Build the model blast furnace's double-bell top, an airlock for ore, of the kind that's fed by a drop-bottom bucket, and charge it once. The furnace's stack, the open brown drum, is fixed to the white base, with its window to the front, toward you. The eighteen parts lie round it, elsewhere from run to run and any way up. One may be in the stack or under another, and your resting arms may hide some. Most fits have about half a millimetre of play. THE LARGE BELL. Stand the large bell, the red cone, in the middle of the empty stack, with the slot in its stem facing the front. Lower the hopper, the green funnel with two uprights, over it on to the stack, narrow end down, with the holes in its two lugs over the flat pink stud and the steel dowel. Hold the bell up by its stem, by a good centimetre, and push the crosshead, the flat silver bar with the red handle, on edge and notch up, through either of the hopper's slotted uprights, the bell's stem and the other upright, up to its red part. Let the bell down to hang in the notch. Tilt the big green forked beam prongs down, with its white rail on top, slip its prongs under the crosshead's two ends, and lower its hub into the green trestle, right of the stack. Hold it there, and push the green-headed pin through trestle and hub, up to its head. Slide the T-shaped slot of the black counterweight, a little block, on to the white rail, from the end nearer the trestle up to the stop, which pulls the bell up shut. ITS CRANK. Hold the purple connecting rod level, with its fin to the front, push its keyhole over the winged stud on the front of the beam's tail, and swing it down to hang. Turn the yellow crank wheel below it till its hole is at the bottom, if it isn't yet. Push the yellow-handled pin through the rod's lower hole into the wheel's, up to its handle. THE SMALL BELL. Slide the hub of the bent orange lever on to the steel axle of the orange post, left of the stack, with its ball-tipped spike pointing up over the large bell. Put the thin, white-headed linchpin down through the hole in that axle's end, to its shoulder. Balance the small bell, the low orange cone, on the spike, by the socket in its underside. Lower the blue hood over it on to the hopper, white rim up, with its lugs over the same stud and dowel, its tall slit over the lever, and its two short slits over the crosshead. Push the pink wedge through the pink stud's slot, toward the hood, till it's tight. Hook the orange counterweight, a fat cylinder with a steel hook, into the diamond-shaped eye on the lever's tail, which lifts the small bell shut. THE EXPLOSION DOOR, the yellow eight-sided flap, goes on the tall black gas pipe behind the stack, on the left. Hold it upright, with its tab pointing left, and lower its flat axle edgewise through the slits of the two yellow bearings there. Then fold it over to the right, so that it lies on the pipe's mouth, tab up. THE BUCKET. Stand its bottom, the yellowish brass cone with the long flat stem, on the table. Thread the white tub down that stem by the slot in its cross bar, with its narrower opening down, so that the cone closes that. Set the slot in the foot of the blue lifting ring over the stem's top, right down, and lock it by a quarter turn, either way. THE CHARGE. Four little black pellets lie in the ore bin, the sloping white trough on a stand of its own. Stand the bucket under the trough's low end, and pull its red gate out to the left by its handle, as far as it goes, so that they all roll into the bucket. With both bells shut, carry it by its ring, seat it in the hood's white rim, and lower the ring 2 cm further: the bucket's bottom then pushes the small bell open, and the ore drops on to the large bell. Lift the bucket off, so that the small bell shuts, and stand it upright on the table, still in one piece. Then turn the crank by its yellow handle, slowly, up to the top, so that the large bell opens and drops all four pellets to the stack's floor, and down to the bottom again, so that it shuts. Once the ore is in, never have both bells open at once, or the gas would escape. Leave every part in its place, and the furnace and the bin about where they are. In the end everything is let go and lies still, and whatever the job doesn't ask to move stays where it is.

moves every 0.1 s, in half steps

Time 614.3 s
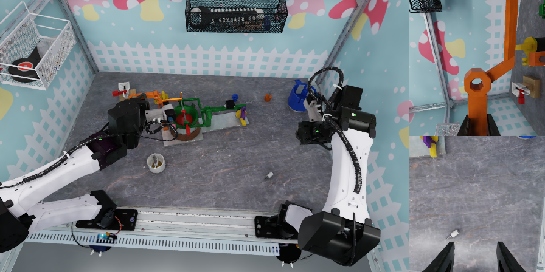C557 R576659355496586551600500508042 L453640381504518598494598482016

L519432511538504498490
L502482502530500492490
L500520500522500493490
L500540500518500493490
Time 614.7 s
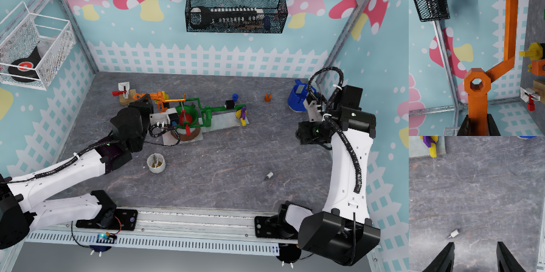C557 R576659355496586551600500508042 L455645382506512599490599489016

L498532502517500489490
L498510502519500485490
L498504502519498483490
L498498502521498483490
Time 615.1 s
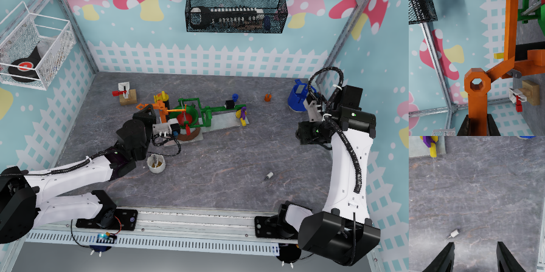C557 R576659355496586551600500508042 L455656382506512599489599489016

L498494502519498483490
L498492502517498485490
L500482502519500485490
L498482502517500485490
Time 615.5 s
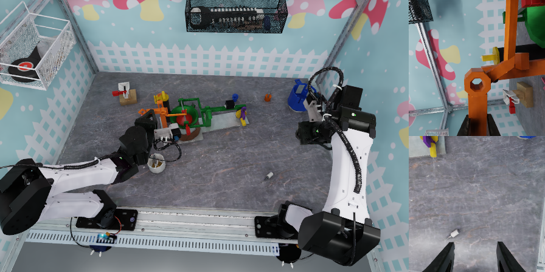C557 R576659355496586551600500508042 L455663382506511599489599490016

L498480502515498487490
L498474502515498487490
L498474502515498487490
L498480502513500487490
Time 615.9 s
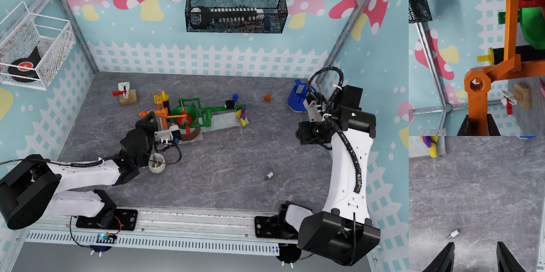C557 R576659355496586551600500508042 L455665382506509599490599491016

L498480502513500489490
L498478502513498489490
L498476502513498489490
L498472502513498489490
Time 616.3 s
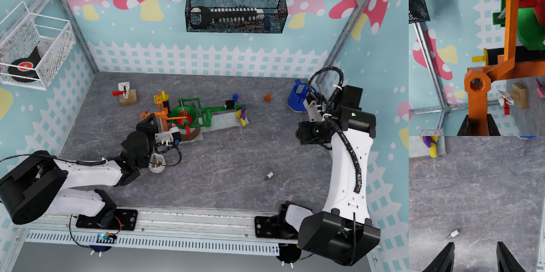C557 R576659355496586551600500508042 L455667382506509599491599491016

L498468502513498489490
L498466502511500489490
L498468502511498489490
L498470502512498491490
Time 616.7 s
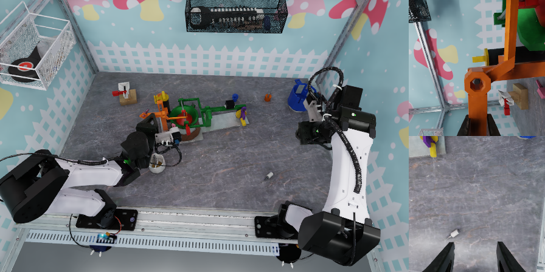C557 R576659355496586551600500508042 L455667382506508599491599492016

L498468502512498491490
L498470502510498491490
L498470502510498491490
L498470502510498491490
L498470502510498491490
L498470502510498491490
L498470502510498491490
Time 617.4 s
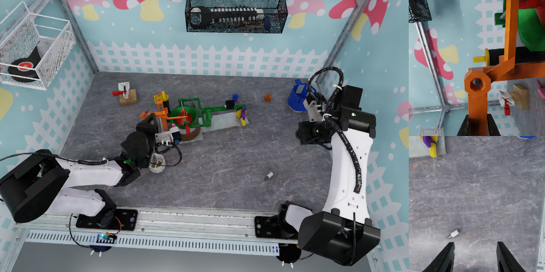C557 R576659355496586551600500508042 L455667382506508599492599493016

L498470502510500491490
L498474502510500491490
L498478500508500494490
L498482500506500496490
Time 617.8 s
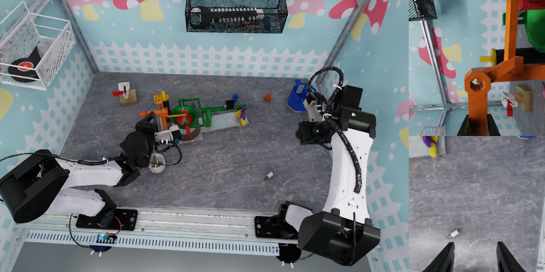C557 R576659355496586551600500508042 L455665382506505600494600495016

L498486500
L498488500
L498488500
L498490500
L498490500
L498490502
L498490500
L498490500
L498490500
L498490500
L498490500
L498490502
L496498498502496498490
L496504496
L494508494500494498490
L494518492498494498490
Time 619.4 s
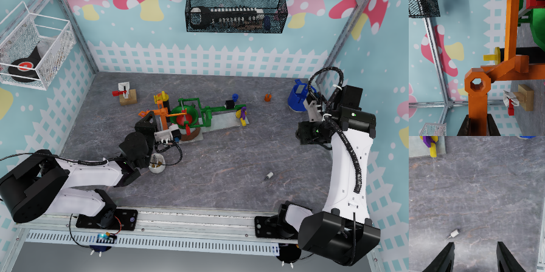C557 R576659355496586551600500508042 L454664381505503600496600497016

L492524492496492500490
L490526493494492500490
L492520494496492498490
L494514496498494498490
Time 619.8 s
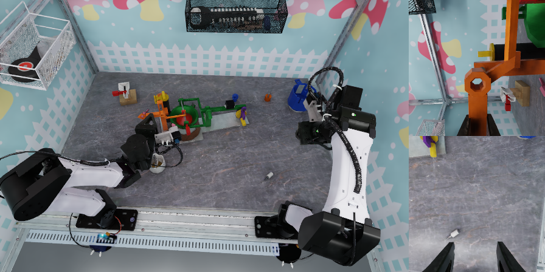C557 R576659355496586551600500508042 L454666380502505600495600495016

L496514498
L496512498
L496510498
L498510498
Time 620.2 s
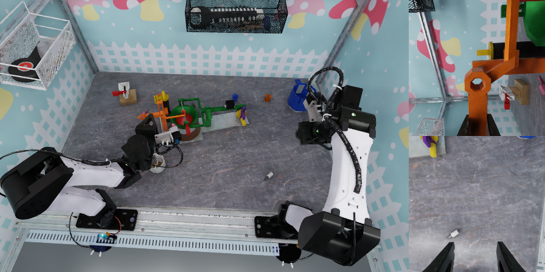C557 R576659355496586551600500508042 L453666380501505600495600495016

L498510498
L498510498
L498510498
L498510500
L498510498
L498510498
L498510498
L498510500
L498510498
L500508500
L500508500
L500508500
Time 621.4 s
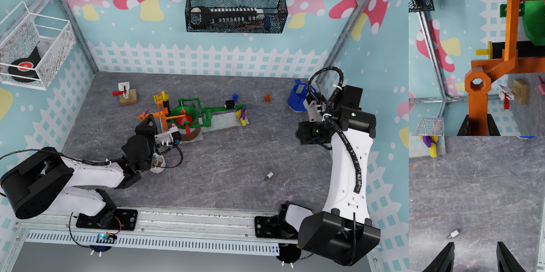C557 R576659355496586551600500508042 L453667380501505600495600495016

L500506500
L500506500
L500506500
L496506504
L495506510
L493506514
L493506518
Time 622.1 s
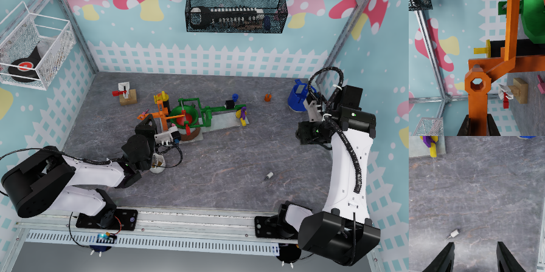C557 R576659355496586551600500508042 L452668381499505600495600495016

L497502514
L503500510
L506496506
L504496506
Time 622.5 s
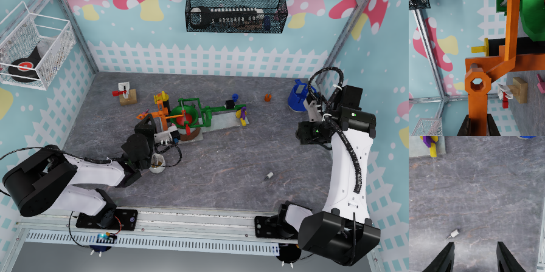C557 R576659355496586551600500508042 L452668382500506600494600494016

L504496506
L504496506
L502496506
L502496506
L502496506
L502496506
L502496506
L502496506
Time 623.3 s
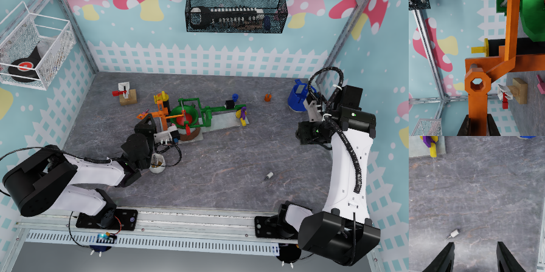C557 R576659355496586551600500508042 L452668382500506600495600494016

L504496504
L504496504
L504494502
L504494502
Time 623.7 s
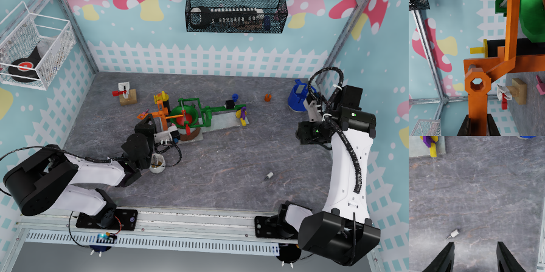C557 R576659355496586551600500508042 L452669382500506600495600494016

L502494502
L502494502
L502492502
L502494502
L502494502
L502494502
L504492504502500496490
L504488504
L504488504
L504490504
L502496502
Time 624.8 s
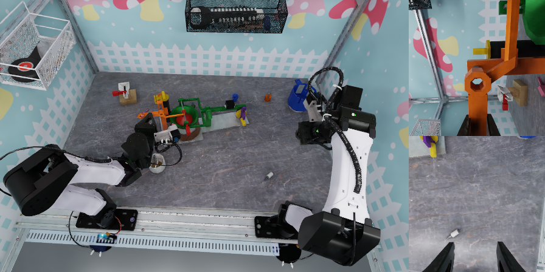C557 R576659355496586551600500508042 L452668383500505600496600495016

L500500500
hold
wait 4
L500502504
L500502506
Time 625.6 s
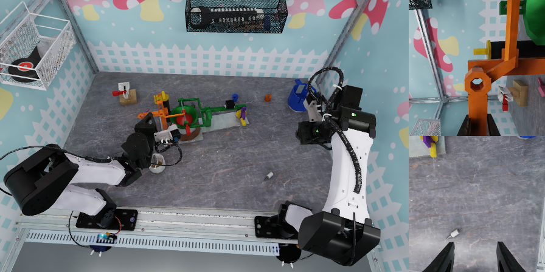C557 R576659355496586551600500508042 L452668383500505600497600495016

L499500510
L501496512
L501494510
L502492506
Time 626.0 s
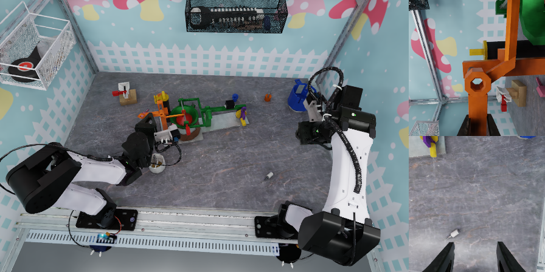C557 R576659355496586551600500508042 L452669384501506600496600494016

L500490506
L500490506
L500490506
L500490506
L500490504
L500490504
L498490504
L498490504
L500490504
L498492504
L498492504
L498492504
L498492504
L498492504
L498492504
L500492504
L500492504
L500492504
L500492504
L500492504
L500492504
L500492504
L500492504
L500492504
L500492504
L500492504
L500492504
L500492504
L500492504
L498492506
L498492508
L499492510
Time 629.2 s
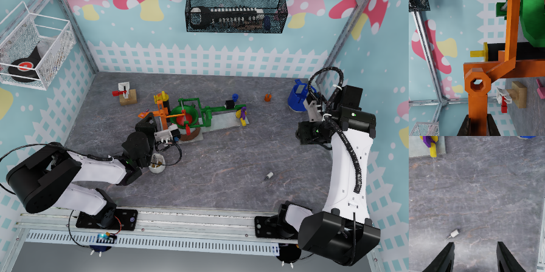C557 R576659355496586551600500508043 L452669384502506600496600494016

L497492512
L497492512
L496492508
L496492506
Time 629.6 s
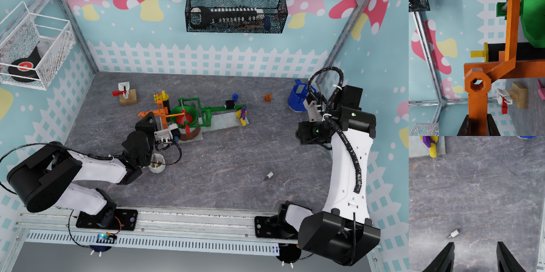C557 R576659355496586551600500508043 L452669385502506600496600494016

L498494506
L496494506
L496494506
L496494506
L496494506
L496494506
L496494506
L496494506
L496494506
L496494506
L498494500
L500496494
L500496494
L501498490500500500490
L501500484
L499500484
L499502486
L499504488
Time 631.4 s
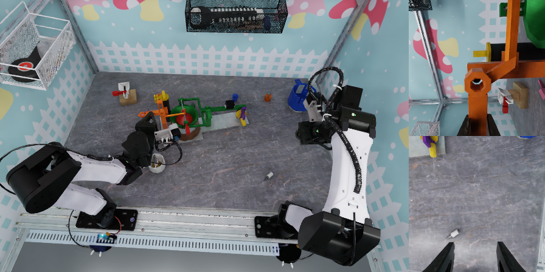C557 R576659355496586551600500508043 L453668384501505600497600495016

L499506490
L499506490
L499506490
L499506490
L499506490
L499506490
L499508490
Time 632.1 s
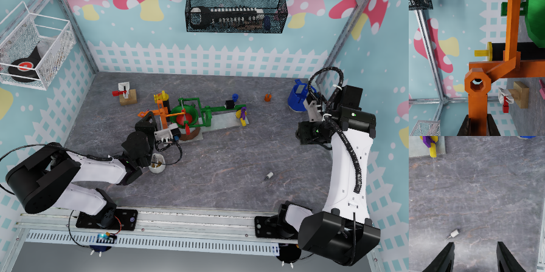C557 R576659355496586551600500508043 L452667384501505600497600495016

L499510490
L499510490
L500510492
L500510492
L501506486
L503502480500500502490
L503502480
L499508484
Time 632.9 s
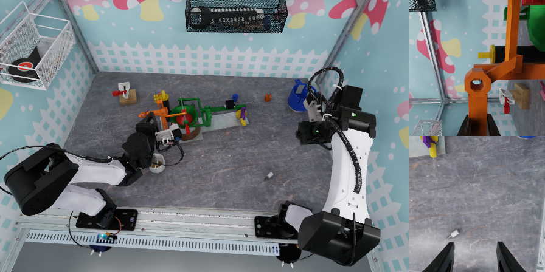C557 R576659355496586551600500508043 L454666382502504600498600496016

L495510488
L493510490
L495510490
L495510490
L495512490
L497512490
L497512490
L495512490
L497512490
L497512490
L497512490
L497512490
L497512490
